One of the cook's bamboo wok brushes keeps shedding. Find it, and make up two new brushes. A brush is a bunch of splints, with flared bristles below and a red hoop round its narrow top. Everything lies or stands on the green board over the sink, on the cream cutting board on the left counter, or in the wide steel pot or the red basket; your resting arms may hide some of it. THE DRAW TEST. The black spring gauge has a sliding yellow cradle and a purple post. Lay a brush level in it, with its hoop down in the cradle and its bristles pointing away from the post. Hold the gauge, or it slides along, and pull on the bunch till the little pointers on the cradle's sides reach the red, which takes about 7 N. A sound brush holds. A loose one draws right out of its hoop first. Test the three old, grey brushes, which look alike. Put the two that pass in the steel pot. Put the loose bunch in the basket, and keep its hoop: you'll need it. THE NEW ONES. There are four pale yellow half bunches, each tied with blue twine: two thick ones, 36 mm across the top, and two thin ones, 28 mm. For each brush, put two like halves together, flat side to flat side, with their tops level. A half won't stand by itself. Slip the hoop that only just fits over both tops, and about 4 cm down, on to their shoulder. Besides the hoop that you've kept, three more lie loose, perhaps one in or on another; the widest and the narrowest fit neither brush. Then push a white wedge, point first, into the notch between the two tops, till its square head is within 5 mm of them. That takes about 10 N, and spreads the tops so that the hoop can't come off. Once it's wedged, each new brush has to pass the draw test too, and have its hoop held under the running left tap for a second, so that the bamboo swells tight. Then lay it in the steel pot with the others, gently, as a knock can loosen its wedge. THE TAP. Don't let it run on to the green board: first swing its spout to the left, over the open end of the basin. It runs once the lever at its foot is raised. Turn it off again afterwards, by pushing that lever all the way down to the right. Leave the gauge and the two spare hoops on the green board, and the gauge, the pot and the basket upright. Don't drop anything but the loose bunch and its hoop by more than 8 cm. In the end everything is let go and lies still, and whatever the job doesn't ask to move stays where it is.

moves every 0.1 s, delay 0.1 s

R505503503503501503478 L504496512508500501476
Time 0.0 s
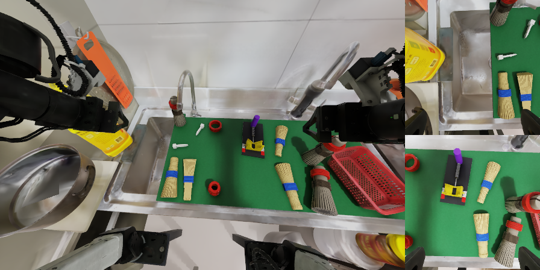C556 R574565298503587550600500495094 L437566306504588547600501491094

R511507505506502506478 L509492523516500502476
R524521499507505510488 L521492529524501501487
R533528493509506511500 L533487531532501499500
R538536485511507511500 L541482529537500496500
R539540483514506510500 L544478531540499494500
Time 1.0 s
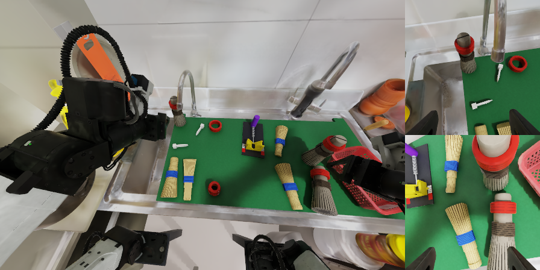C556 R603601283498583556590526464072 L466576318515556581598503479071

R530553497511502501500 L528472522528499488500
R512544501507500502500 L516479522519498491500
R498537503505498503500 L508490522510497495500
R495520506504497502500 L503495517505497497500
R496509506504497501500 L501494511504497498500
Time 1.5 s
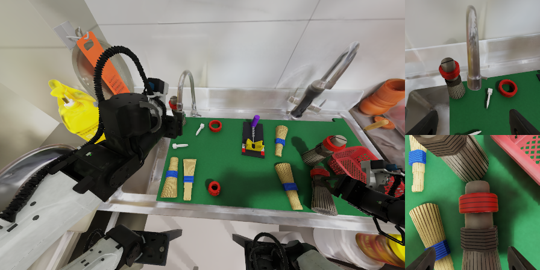C556 R610621279496581558585533459072 L475577324520539590597501478071

R498500507505497500500 L499488506505498497500
R497500505504497501500 L499485505506498497500
R495501504504497502500 L499486505506498497500
R494501504503497503500 L500487505505498497500
R494501503503498502500 L499488504505498497500
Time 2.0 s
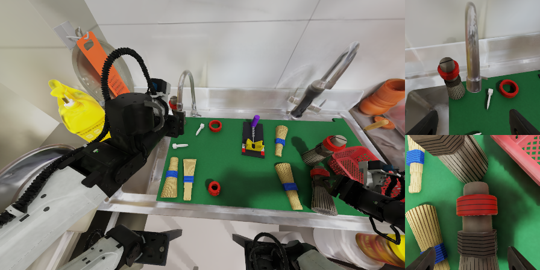C556 R610623280496580560586534461072 L475578326519539590598502478071

R496501502 L499492503503498498500
R497500501 L499494502
R499499500 L499497501
hold
hold
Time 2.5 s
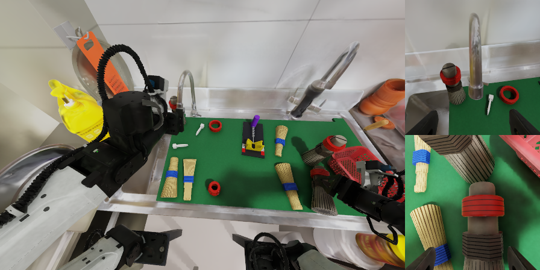C556 R609623280494578562585536463072 L475576327518536591598500480071

hold
R502508501499500500500 L502502509
R503516502 L504506518
R504523503 L507508525
R503524503 L507504527
R503517503 L505495521503501498500
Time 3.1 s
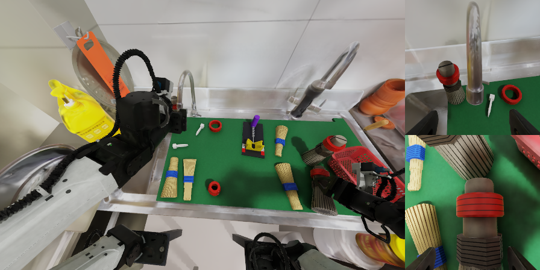C556 R609627280493579561585537463072 L476580330518539591598501480071

R504511504 L505491518504502498500
R504509504 L505491516504503498500
R502510504 L506494516503503499500
R500510503 L506496515502503499500
R500508502 L505495511502503499500
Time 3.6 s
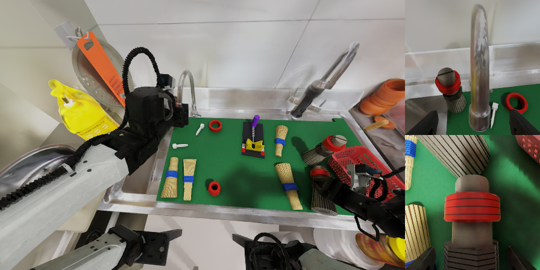C556 R609632281494578562586536463072 L477582338516538591598501483071

R500505502 L505494510502503499500
R500504501 L505495510502503500500
R500504501 L506496511502503500500
R499504500497501502500 L505497511502503500500
R499504500497501502500 L504496509501503500500
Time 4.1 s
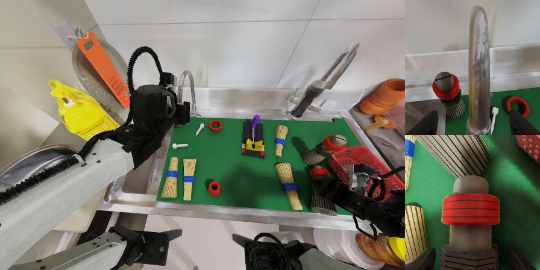C556 R610633281494578562586535464072 L478583341516537592598500483071

R500503500 L504494506501503500500
L504493504502503500500
R502500499 L504495503501503500500
R502499499 L504496503501503500500
L503497502501503500500
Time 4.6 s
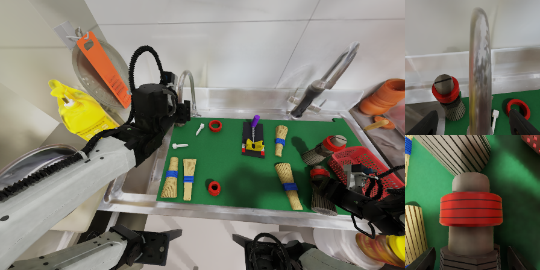C556 R609634282493579561585536462072 L478583342516536592599500483071

L503497502501503500500
R501498500 L502497502
R501498501 L501498502
R501498501
hold
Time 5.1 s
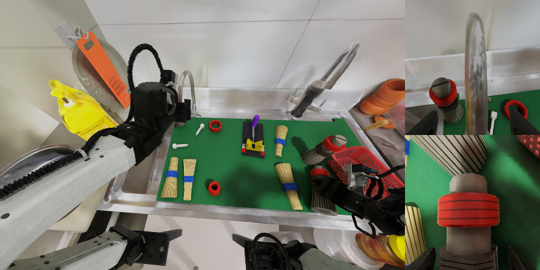C556 R610634282494579560586535462072 L479582343518536592598500480071

hold
hold
R500500500501500500460 L500501500500500500466
R500499500501500500460 L500501500499500500466
R500500500501500499460 L499501500499500500481
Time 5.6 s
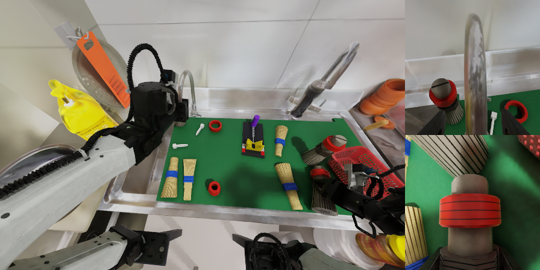C556 R610634282494579561585535462053 L479582343519535592598500480047

R500500500500500500460
R500500500500500500460
R499500499500500500460
L487500503500502500500
L474499506500505500500
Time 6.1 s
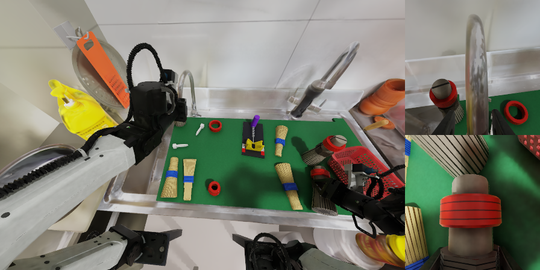C556 R610634282494579561585535462053 L478581343519535592598500480037

L464499512500506501500
L463499514500508501500
L469499517501510501500
L474499520500511501500
L478499522500512500500
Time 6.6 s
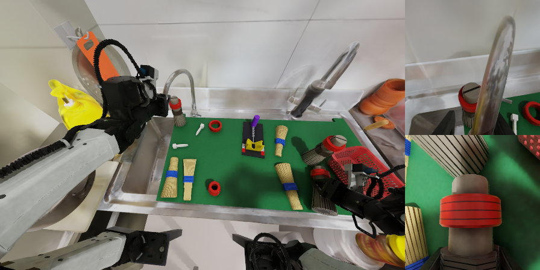C556 R610634282494579561585535462053 L462581350523536591597499476037

L483499522500511500500
L489500516500510500500
L494501513500509500500
L496502510499507500500
L496502511499506500500
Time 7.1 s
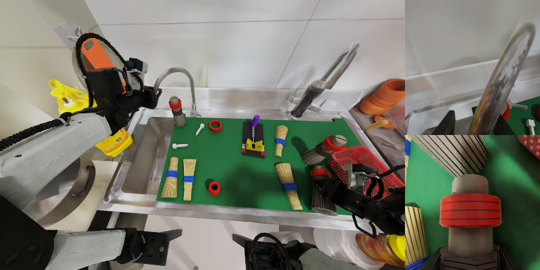C556 R610634282494579561585535462053 L453581359531534589594499467037

L496503509499505500500
L498503505498503500500
L498504503498503500500
L498504503498502500500
L496505505497502500500
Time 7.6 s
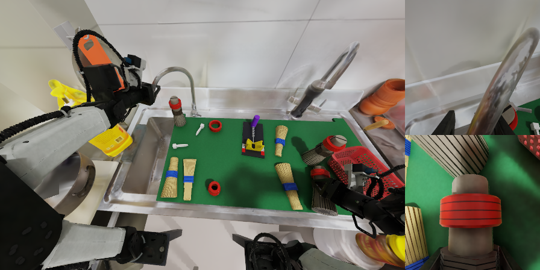C556 R610634282494579561585535462053 L452580362535533588593500463037

L495505506497502500500
L495505506497502500500
L497506503497502500500
L499506500
L500506498
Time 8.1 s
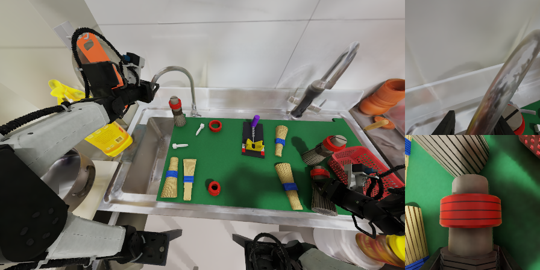C556 R610634282494579561585535462053 L450580365537533587592500461037

L500506498
L500506498
L500506498
L500506498
L500506498
L500505498
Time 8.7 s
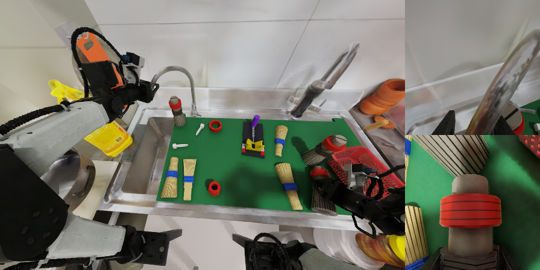C556 R610634282494579561585535462053 L450580365537534586592500460037

L500504499
L501503499
L501502500
hold
hold
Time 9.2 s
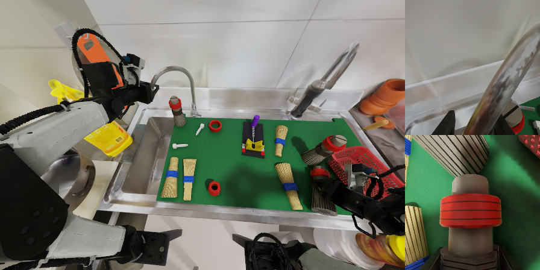C556 R610634282494579561585535462053 L450581365537536586592499460037

hold
L501500500501500500540
L500500500501500500540
L501500500501500500522
hold
hold
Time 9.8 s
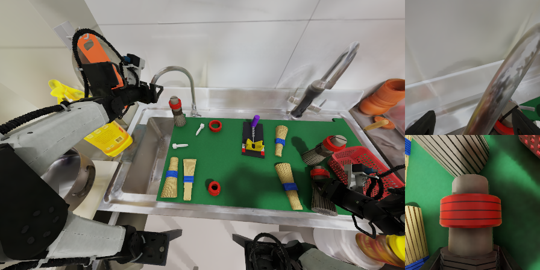C556 R610634282494579561585535462053 L450582365538536586592499460076

hold
R497489499499500502490 L497495490500501500500
R494478497498500504490 L493490480500502500500
R490464494497500502490 L485484464
R492452494498501499490 L479479449500500501500
R482451486496501495490 L492485447496499500500
R469458478493501494490 L508497452492499499500
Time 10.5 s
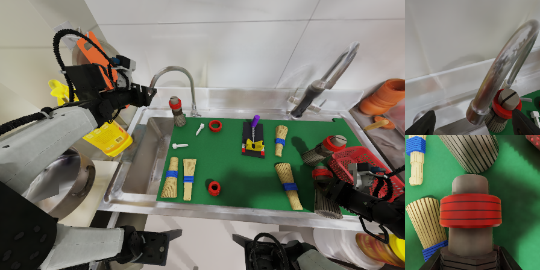C556 R606625279493581559585536461053 L444578357537535586592499461076

R459469480490499494490 L533523460484500497500
R456479486489497494490 L550546463477500496500
R459487503491495493490 L560557464472498496500
R465491515493495491490 L558557463472495497500
R469489533498496489490 L552551462473492499500
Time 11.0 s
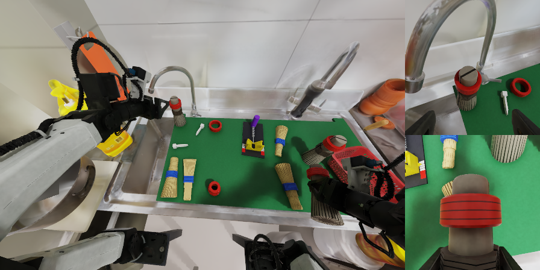C556 R589612276499585553592522466053 L461586344543548577590490457076

R474486545502498487490 L550548462474490500500
R478484561505501486490 L549546463475489501500
R482481575509504485490 L550547464475488501500
R481483587512507486490 L550553465474488501500
R479482596516509486490 L551556465474488501500
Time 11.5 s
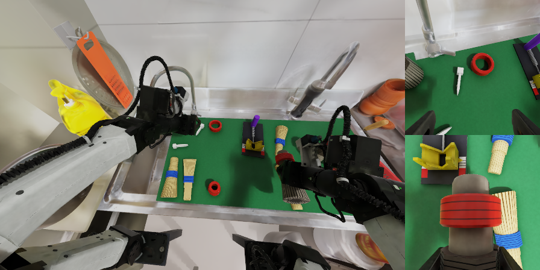C556 R571612288498588547598511482053 L487599333545564563589478459076

R475486589518509489490 L549550466476488501500
R472486582520509491490 L549542468479488501500
R484499555515509495490 L538528476484489500500
R494511532510508497490 L529518483489490500500
R504506521508507498490 L511508492493491500500
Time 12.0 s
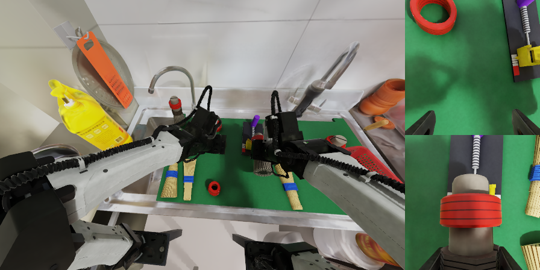C556 R556618311506587549599502483053 L513620318543580541590467471076

R505502517507505498490 L501503498496492501500
R504497518507504497490 L496500501498493502500
R504494519508503497490 L496499501499495503500
R504495517507503497490 L495499501500495503500
R504495516506503497490 L495499501500496503500
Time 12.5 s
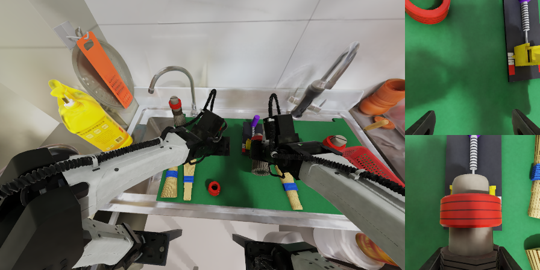C556 R556620312508586551598503480053 L516621317543581540590464476076

R503496514506503498490 L496501499499497503500
R501495511505502498490 L497500499499498503500
R500494508504501499490
R499496505 L499501499
R500498502 L499502499
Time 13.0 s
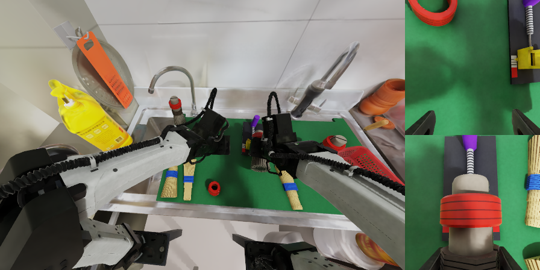C556 R557620315511583554597501478053 L515620317540582541592466479076

R500498501 L500502499
R499498501
hold
hold
hold
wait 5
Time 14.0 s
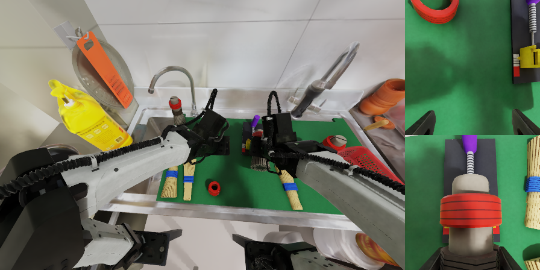C556 R557619316511583555597501477053 L514621317539583541592467480076

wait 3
R499504499
R499507500
R499507500
R499508500
R499509500
